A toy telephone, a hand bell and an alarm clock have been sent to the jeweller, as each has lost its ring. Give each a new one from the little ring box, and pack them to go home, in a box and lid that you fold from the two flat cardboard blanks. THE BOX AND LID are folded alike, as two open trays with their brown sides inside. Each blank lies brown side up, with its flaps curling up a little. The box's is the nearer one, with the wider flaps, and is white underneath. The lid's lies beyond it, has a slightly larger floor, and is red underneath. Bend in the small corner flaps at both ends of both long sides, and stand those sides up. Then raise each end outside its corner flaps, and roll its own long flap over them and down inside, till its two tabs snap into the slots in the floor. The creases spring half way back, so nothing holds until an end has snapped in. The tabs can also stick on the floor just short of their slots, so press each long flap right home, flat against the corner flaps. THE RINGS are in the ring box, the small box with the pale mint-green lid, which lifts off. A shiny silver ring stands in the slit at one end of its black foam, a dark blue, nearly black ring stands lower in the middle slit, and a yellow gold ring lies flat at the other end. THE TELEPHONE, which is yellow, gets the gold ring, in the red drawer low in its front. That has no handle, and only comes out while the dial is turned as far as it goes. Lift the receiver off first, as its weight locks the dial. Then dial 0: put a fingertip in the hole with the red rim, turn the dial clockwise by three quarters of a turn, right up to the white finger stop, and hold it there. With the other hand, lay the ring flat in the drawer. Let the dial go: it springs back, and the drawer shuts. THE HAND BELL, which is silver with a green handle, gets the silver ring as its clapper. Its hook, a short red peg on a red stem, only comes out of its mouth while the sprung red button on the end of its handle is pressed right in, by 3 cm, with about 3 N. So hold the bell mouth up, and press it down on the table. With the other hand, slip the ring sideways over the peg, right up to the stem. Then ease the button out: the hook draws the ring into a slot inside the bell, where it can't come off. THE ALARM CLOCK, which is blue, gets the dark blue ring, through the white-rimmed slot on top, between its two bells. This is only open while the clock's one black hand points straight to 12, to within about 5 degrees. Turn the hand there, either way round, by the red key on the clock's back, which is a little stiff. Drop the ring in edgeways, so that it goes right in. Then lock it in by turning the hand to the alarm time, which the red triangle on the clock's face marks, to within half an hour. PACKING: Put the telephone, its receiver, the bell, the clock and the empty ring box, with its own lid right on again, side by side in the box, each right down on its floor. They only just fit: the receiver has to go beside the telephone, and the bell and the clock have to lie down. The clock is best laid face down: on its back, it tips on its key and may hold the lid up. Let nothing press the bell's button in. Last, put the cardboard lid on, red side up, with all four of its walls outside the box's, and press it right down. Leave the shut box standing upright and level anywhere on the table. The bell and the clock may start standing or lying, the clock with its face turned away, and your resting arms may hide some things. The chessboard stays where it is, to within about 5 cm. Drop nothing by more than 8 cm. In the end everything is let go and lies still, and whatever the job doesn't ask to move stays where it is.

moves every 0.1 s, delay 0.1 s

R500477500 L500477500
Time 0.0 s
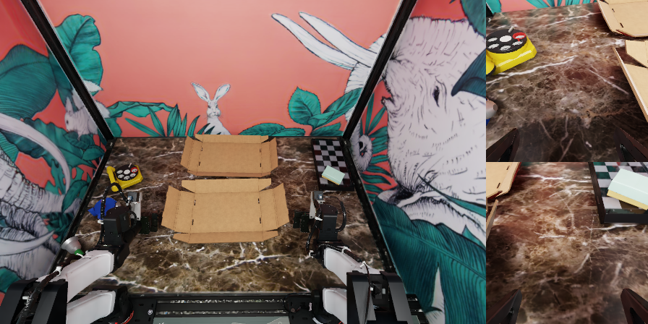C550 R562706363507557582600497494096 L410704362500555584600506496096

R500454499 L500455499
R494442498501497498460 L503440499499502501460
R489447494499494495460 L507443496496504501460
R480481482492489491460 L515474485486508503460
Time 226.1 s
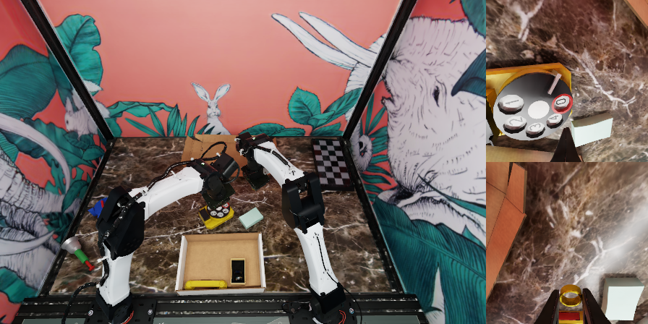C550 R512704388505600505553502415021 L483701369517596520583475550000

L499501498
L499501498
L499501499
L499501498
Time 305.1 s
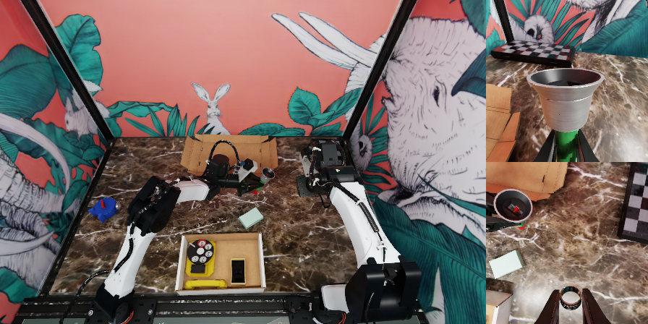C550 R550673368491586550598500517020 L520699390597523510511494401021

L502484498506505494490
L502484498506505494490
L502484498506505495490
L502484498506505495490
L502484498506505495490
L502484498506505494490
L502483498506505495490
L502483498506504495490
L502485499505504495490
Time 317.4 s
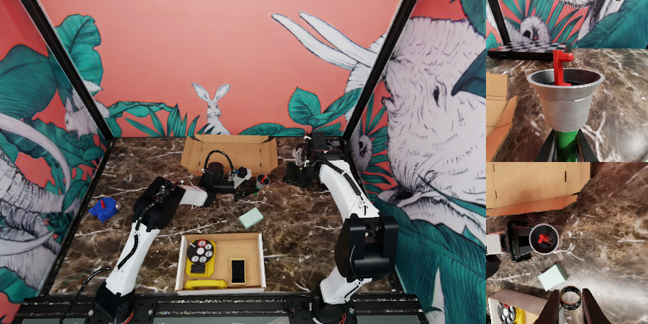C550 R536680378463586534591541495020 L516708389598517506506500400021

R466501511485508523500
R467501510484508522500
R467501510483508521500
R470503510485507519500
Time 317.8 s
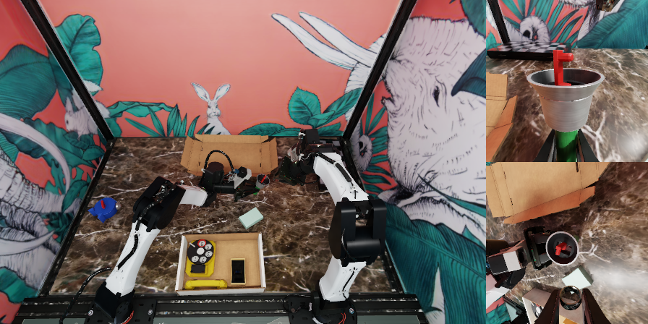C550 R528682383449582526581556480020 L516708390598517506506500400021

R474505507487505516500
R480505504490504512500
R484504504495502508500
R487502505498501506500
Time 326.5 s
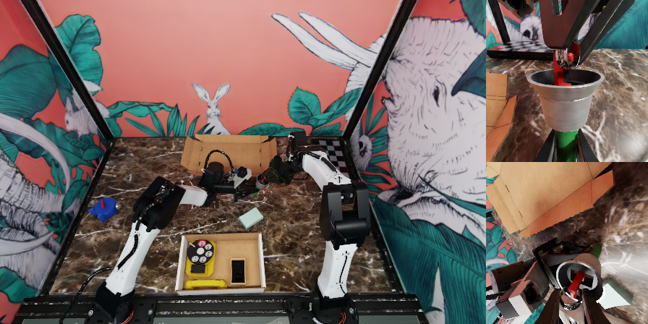C550 R519690390438576521565564459020 L516708390598517506506499400021

R498494492
R498490491501501500500
R498485491503501500500
R498488491502501500500
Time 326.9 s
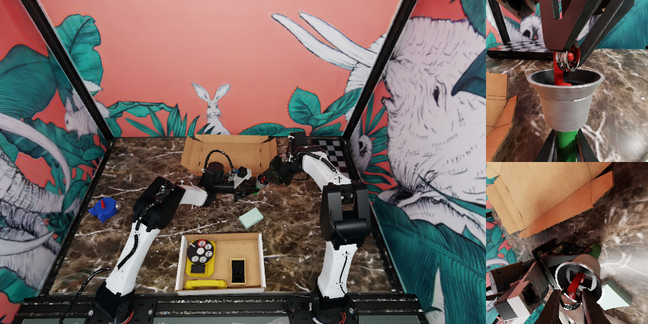C550 R519691390438576522565564459020 L516708390598517506506499400021

R498492491500501500500
R498498492
R498501492498501500500
R498502492
R498501492
R498501492
R498501492
R498501492
R498501492
R498501492
R498501492
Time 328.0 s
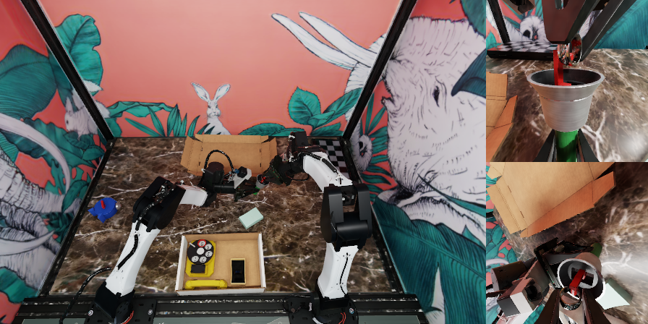C550 R519690390439576523565565460020 L516708390598517506506499400021

R498499493
R498495496
R498493498
R498494499
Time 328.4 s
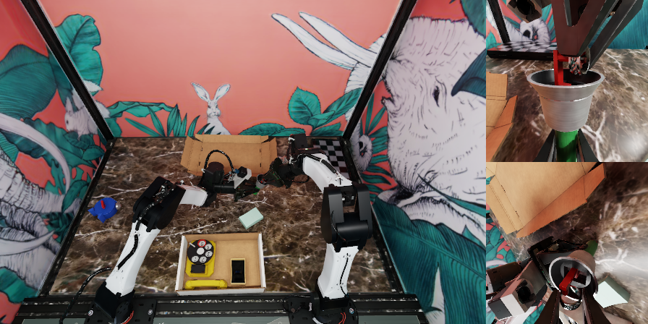C550 R520691388439576522564564457020 L516708390598517506506499400021

R498496499
R498498499
R498498499
R498498499
R498498499
R498498499
R499498499
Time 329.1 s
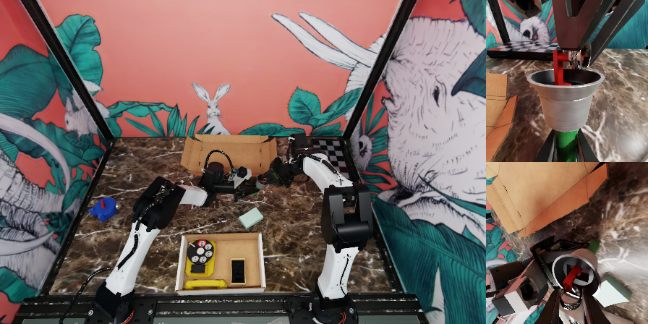C550 R519691388439576522564564457020 L516708390598517506506499400021

R499498500
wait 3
R501499502
R502499504
R503500506
R504500508
R505500510
R505501510
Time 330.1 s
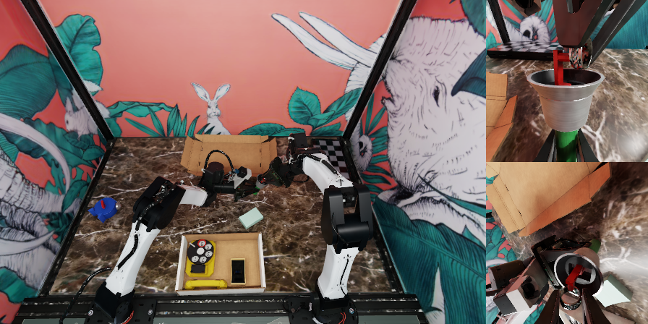C550 R519690388439576523564564458020 L516708390598517506506499400021

R504505508
R504509507
R504510508
R504510509
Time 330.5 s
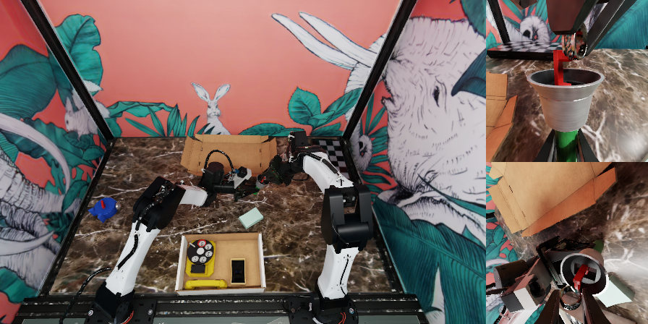C550 R519688389439575523564565459020 L516708390598517506506499400021

R505510510
R505510510
R505510510
R506510510
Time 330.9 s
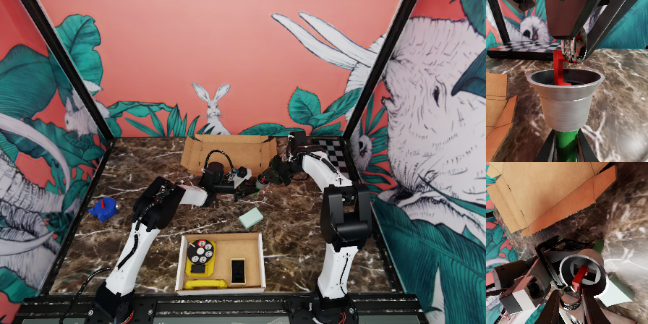C550 R519689389438576522564564458020 L516708390598517506506499400021

R505509510
R505508509
R504507509
R504507509
R504507509
R504507508
R504507508
R504507508
R504507508
R504507508
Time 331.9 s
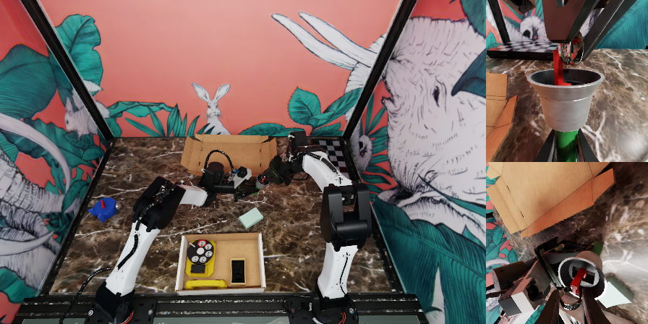C550 R519690390438576522564564458020 L516708390598517506506499400021

R504507507
R502505503
R501502502
R502501502
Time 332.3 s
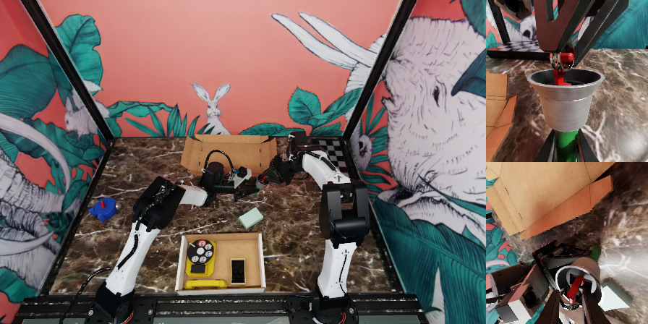C550 R520691391438576522564564458020 L516708390598517506506499400021

R502501502
R502501502
R502501502
R502501502
R502501502
R501501502
R501501502
R501501502
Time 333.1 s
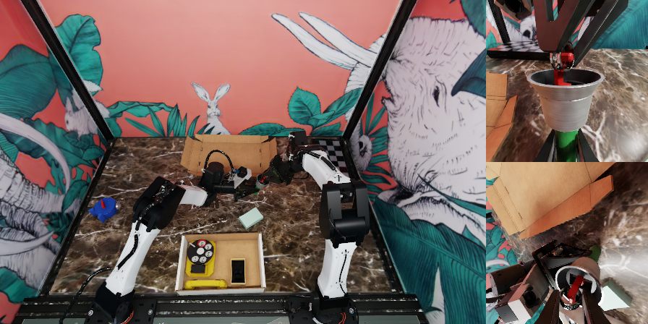C550 R520691391438576521564564458020 L516708390598517506506499400021

R500497498
R499494493
R497491489
R496489485
R496493487
R496497492
R497494494
R496492492501501501500
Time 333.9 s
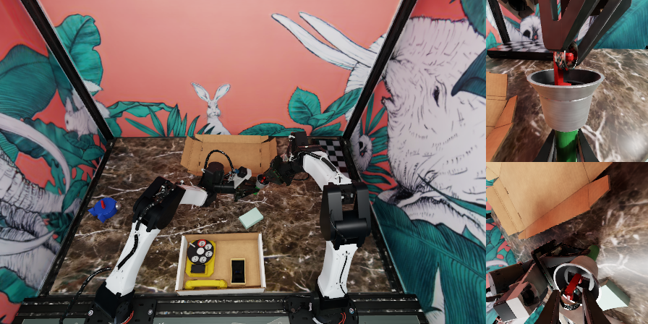C550 R520691391439576522565564459020 L516708390598517506506499400021

R496489490
R496485489502500501500
R496487489501500501500
R495491489
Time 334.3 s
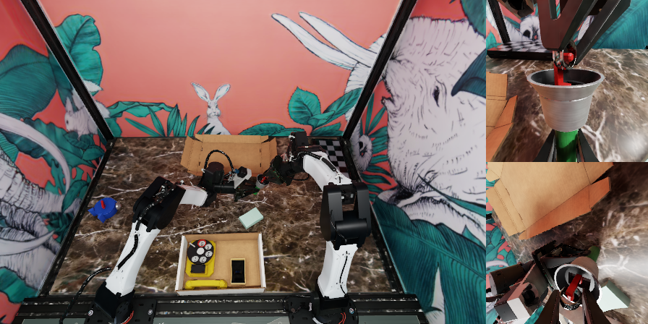C550 R520690391439576523565564459020 L516708390598517506506499400021

R495498489498500501500
R495501489
R495500490
R495500490
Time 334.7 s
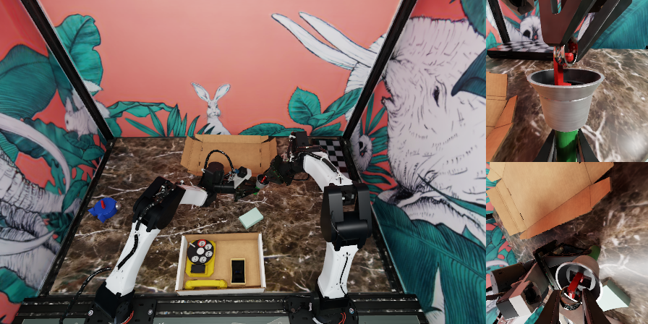C550 R520690390439576524565565460020 L516708390598517506506499400021

R495499490
R495499490
R495499489
R495497491
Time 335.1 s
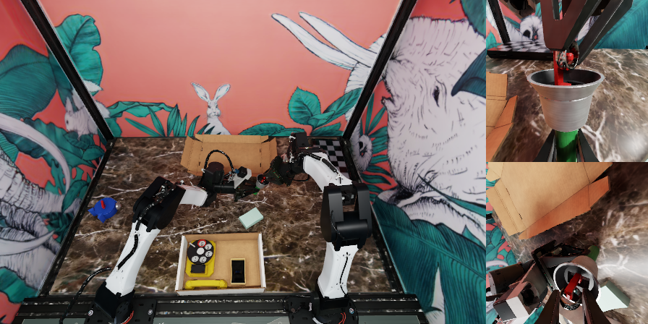C550 R520691390439576523565564459020 L516708390598517506506499400021

R495493494
R496493495
R496493495
R496492495
R496493495
R496493495
R496493495
R496493495
R496493495
R497493496
